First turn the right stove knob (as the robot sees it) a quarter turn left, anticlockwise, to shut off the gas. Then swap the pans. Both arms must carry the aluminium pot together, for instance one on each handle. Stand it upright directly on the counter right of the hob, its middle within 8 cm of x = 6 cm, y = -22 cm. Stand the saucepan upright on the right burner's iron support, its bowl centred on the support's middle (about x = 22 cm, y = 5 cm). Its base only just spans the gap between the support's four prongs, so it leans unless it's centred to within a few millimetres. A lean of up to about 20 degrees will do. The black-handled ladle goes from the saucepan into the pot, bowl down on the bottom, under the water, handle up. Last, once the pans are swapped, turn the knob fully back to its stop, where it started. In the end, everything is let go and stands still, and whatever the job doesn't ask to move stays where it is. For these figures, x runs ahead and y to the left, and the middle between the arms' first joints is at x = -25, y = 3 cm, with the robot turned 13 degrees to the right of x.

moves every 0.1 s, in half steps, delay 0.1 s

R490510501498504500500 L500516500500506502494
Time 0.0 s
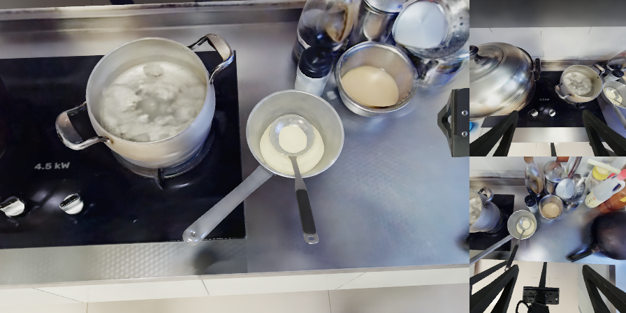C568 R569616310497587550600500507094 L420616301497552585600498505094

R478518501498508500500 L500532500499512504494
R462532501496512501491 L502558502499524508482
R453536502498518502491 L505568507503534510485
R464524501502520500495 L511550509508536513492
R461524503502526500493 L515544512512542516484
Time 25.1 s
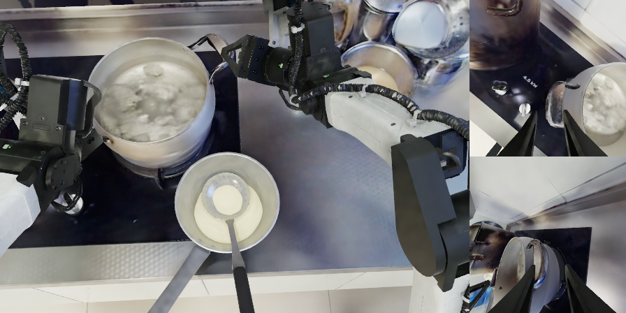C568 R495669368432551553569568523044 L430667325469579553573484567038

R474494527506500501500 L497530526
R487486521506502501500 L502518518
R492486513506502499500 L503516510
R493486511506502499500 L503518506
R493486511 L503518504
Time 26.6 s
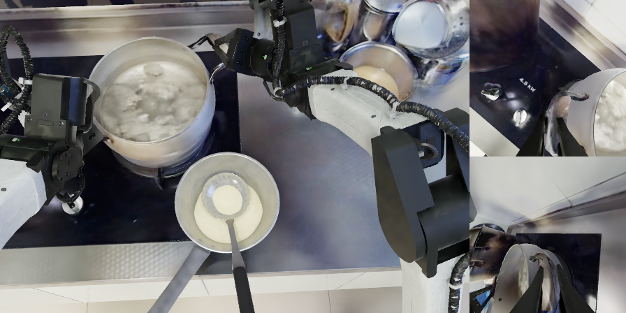C568 R491668371432549555569569523018 L430671328470579553571482568014

R504502499504498497482 L500498500498504504487
R504502499 L502498500498504504487
R504502499 L504498501498506504490
R504502499 L504498501498506504490
R502494500 L502488500499504506490
R502486502 L502480502499504506490
R499468504506498499490 L499462504501504506490
R497450506508498499490 L497444508503504508490
R497434508508498499490 L497430510503504508490
R494420511512498502490 L494416513505504509490
R494418513514498504490 L492418515509502509490
R494416515520498505490 L491424519515500508490
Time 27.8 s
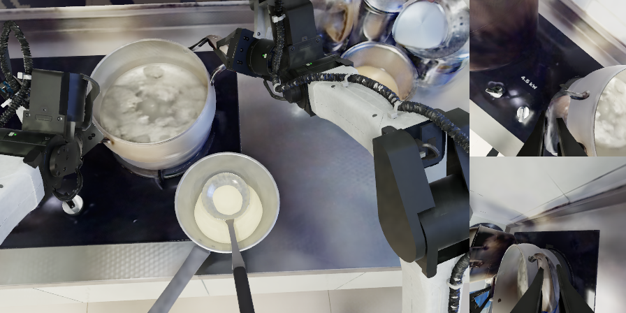C568 R492669370433554552570569519017 L430669327471582549573486566013

R494414517521498507490 L491426523519498509490
R491412519523498507490 L491426525519498509490
R491412519523498507490 L491426525519498509490
R491412519523498507490 L491426525519498509490
R491414519523498507490 L491430525519498509490
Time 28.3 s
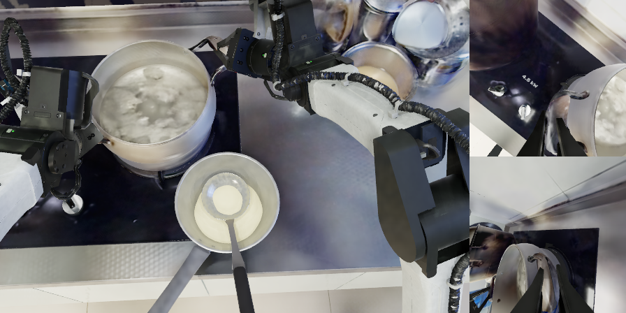C568 R492669370434555551570569518017 L430669326471583548574487566013

R493414521525498507490 L490432527521498507490
R493416521527498508490 L490438527523496507490
R493422519525498507490 L491446525522496505490
R494432515524498505490 L493456519520496505490
R494444513522498505490 L494468517516496502490
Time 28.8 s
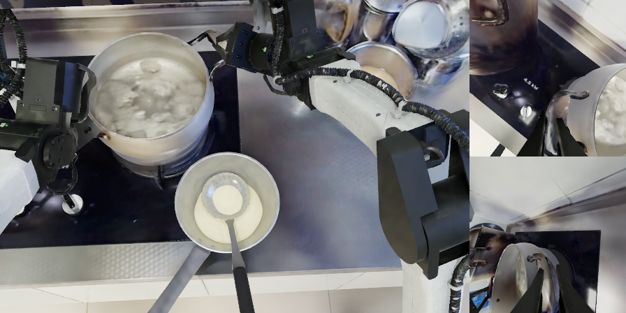C568 R491663371433552552569569520017 L430663328469580551574487566013

R494460511518498504490 L496480516512496502490
R497474508512498502490 L498492512508498499490
R497486506510498501490 L499500510
R498490504508498501490 L499502506
R498492504506498501490 L499504504
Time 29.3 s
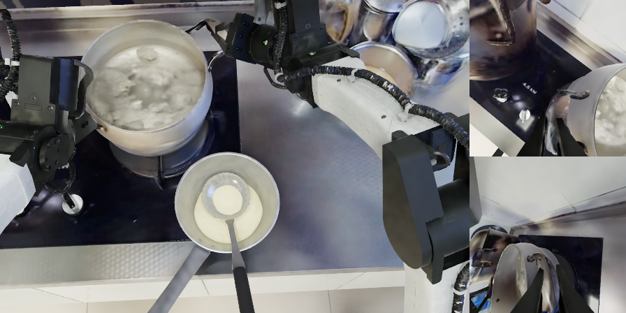C568 R491659372432549555568569523017 L429660329468577555575485565013

R498494502 L499504504
R498496502 L500506502
L500506502
R510494499502502498490 L507504505500500498490
R523494497502504498490 L515500508498504498490
R541492491500510498490 L528496516498508498490
R555492483498514498490 L540494521496514498490
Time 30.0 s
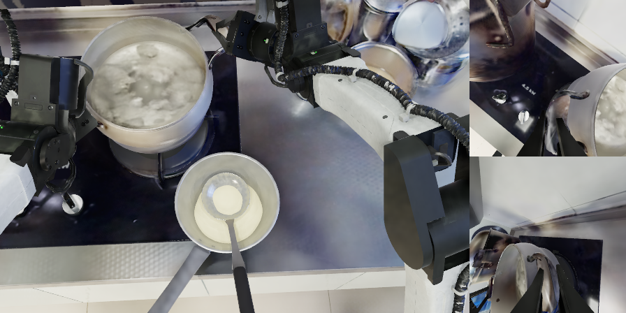C568 R492657373433547557569569524017 L430659330468576556575484564013

R576498476494518497490 L553494525494520497490
R584508471492522499490 L561500528490522497490
R572524473488520498490 L552512523488520498490
R573532469486520500490 L554516519484520498490
R575534469484520500490 L554518517484520500490
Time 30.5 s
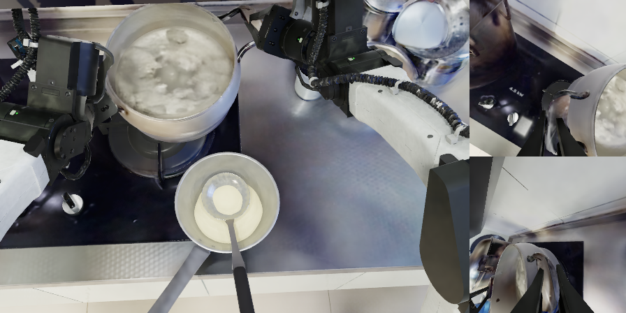C568 R507650370441546566572567517017 L441654336477575562583481553013

R585532465484522500490 L562514518484522500490
R562530470486516500490 L551516513486516500490
R563528466486516500490 L553516511486518500490
R567532462484518500490 L556518507484518500490
R581536454482520502490 L566520506482522502490
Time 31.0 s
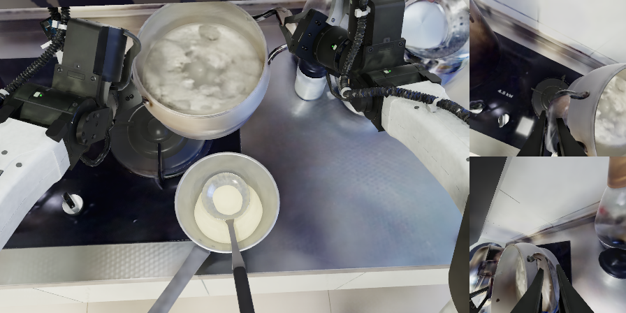C568 R521647366449546572573568509017 L451651340484575564588482544013

R564540460482516502490 L554524503482518500490
R562540458480514501490 L557526499484516500490
R564542454480516501490 L557528495482516502490
R578546446477518503490 L569528493480518501490
R561548451477514503490 L558532491482516502490
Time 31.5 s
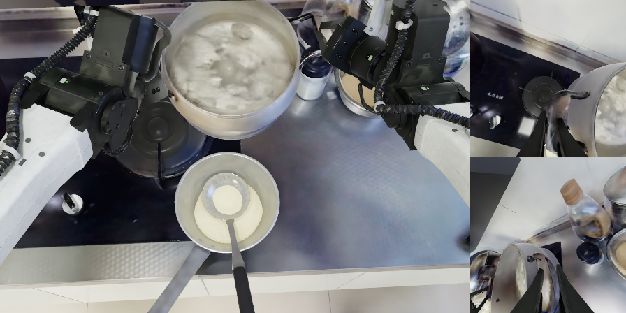C568 R536645361457546578574567501017 L463648342491576565593482534013

R559548451477512503490 L556534487482514502490
R559552449477512503490 L557534481481512504490
R570554441477514505490 L567534478481514504490
R555554449477510505490 L553536481481510504490
R553556448477510505490 L549538478481510504490
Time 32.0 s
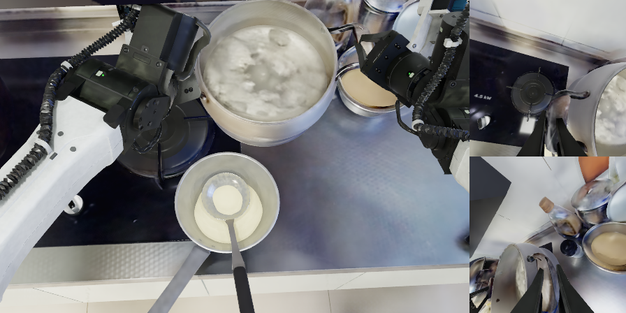C568 R550643353465547581575566494017 L476647341498576565595481525013

R553560446477512507490 L551540476481512506490
R563566436477516507490 L562544474481516508490
R547564446477512507490 L547544478481512506490
R546568443479514507490 L547550482483514506490
R548574442479516509490 L548556484483516508490
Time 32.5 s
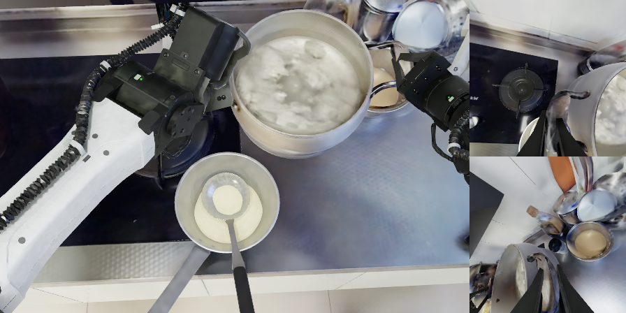C568 R561643346472548583574566487017 L486648340503577564597481518013

R557580433479520509490 L559562483483520508490
R543572447481516510490 L546556488485516506490
R537574448483516508490 L543560493487518506490
R537578444485520510490 L543564497489520507490
R540584439485524510490 L548570500489524507490
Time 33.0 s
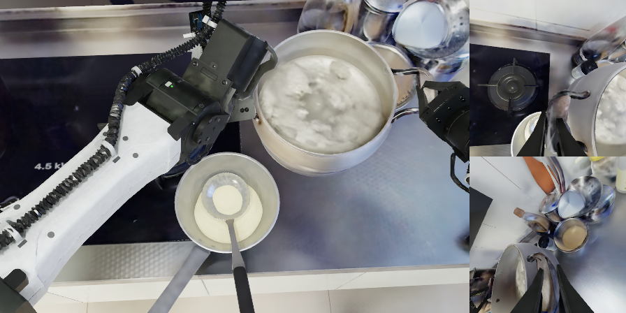C568 R570648336480550584571566478017 L495652338508579561598483508013

R543590433485526508490 L554580503489528505490
R539592434487528508490 L554584507491528505490
R527580451489522509490 L537572507493522505490
R522584454489520509490 L535578507494520503490
R519584460489518509490 L532582504494518503490
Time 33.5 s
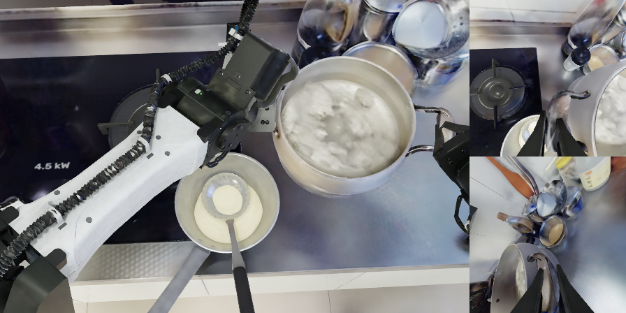C568 R578657325493551586566567466017 L504660338517580558599485493013

R515580466489514509490 L526578501494514503490
R508584469489510509490 L520584499492512503490
R503584476489508509490 L514584498492508503490
R501582478489508509490 L510584497492508503490
R500580482487506508490 L507580495492506503490
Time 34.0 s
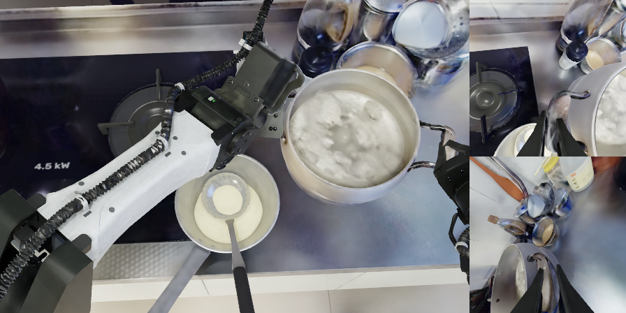C568 R581664321499550587564567462017 L508667339520580557598485485013

R498572484487504508490 L503570494492504503490
R498570488487502510490 L501568492492502503490
R496574487487502510490 L499568492490502503490
R494578487485502510490 L497574490490502503490
R490582485484500512490 L496576487487502504490
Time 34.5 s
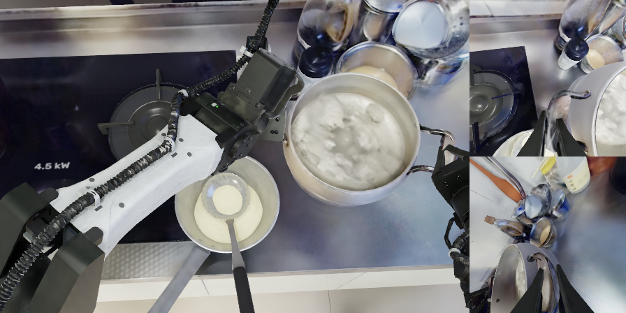C568 R582666321501548588565567463017 L509670340522579558598485484013

R492582483482502512490 L496576485487500504490
R492578483484502512490 L496570487487500504490
R490570485484502512490 L496564487488500502490
R492566483484502512490 L496558487490500503490
R492562483484502512490 L496554487490500503490
